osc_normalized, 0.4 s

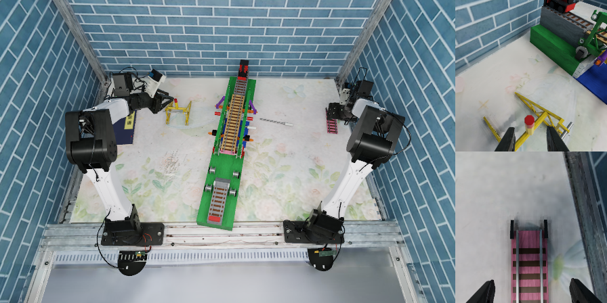R 488 -485 53, 54 -8 -84, -15 -99 0, 68. L 501 221 140, 56 -69 -45, -76 -65 6, 30. Camera -171 13 890, 49 -3 -87, -1 -100 2

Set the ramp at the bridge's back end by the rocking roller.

[0.015, -0.011, -0.086, 0.000, 0.000, 0.000, -0.48, 0.000, 0.000, 0.000, 0.000, 0.000, 0.000, 0.34]
